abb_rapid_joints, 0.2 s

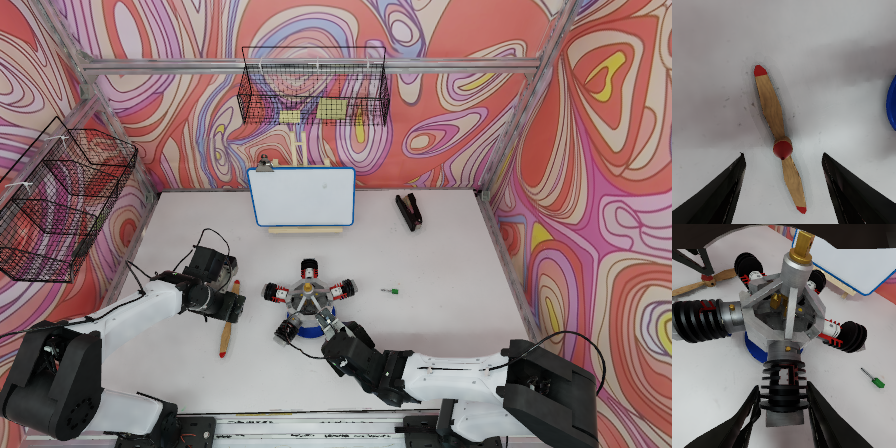R joints 66 73 23 6 29 10, 199 -59 83, 70 38 -60, 60 -77 21, 46. L joints -17 82 45 -34 0 -2, 279 222 57, 30 -8 -95, -26 -97 0, 75. Camera -124 -58 881, 64 0 -77, -1 -100 0
T_ROB_R: MoveAbsJ [66.1,73.1,23.3,6.1,29.3,10.2], vmax, fine, tool0;
T_ROB_R: g_MoveTo 45.7;
T_ROB_L: MoveAbsJ [-16.7,82.3,44.6,-34.0,-0.1,-1.8], vmax, fine, tool0;
T_ROB_L: g_MoveTo 74.7;

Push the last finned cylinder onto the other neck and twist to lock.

T_ROB_R: MoveAbsJ [66.3,72.3,22.8,6.0,28.5,11.0], vmax, fine, tool0;
T_ROB_R: g_MoveTo 0.0;
T_ROB_L: g_MoveTo 75.4;
